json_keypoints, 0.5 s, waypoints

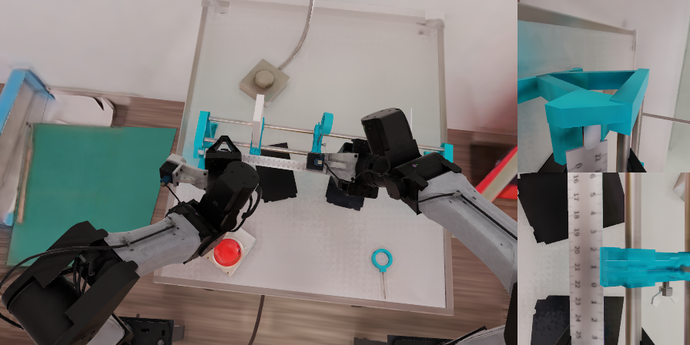R 350 -97 87, 33 38 -87, 94 -8 33, 41. L 374 134 92, 89 7 -45, 46 -4 89, 32. Camera 48 52 900, 32 1 -95, 6 -100 1
{"right": {"points": [310.0, -141.8, 190.6, 321.2, -94.4, 76.8, 378.2, -99.0, 96.6]}, "left": {"points": [267.1, 125.6, 146.7, 385.6, 133.0, 115.5, 361.8, 134.9, 69.1]}}

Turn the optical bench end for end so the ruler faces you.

{"right": {"points": [301.3, -130.5, 176.5, 285.3, -74.9, 61.4, 375.4, -74.8, 87.1]}, "left": {"points": [263.0, 130.1, 149.9, 389.6, 142.8, 137.4, 351.0, 142.6, 57.9]}}
